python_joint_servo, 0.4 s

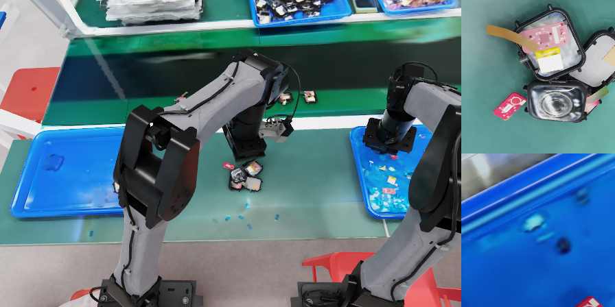R joints -16 111 75 -47 11 6, 351 -347 29, 5 -19 -98, -40 -90 15, 9. L joints -35 124 107 -84 -2 36, 311 15 86, -14 16 -98, -94 -33 8, 57. Camera -3 0 702, 46 5 -89, 2 -100 -5
right.servo_j([-0.287, 1.944, 1.308, -0.821, 0.184, 0.106])
right.gripper.move(0.009)
left.servo_j([-0.604, 2.167, 1.868, -1.471, -0.037, 0.628])
left.gripper.move(0.057)

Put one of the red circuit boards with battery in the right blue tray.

right.servo_j([-0.294, 1.947, 1.308, -0.821, 0.184, 0.093])
right.gripper.move(0.003)
left.servo_j([-0.602, 2.173, 1.886, -1.500, -0.016, 0.629])
left.gripper.move(0.058)
